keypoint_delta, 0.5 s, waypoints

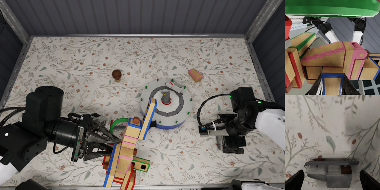R 313 684 204, 0 100 2, 4 -2 100, 93. L -63 465 116, 96 20 -20, 28 -73 63, 31. Camera 709, 1 87 49, 100 -2 0

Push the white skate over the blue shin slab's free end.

R500510497499498492500501501 L501498500491524484508479523
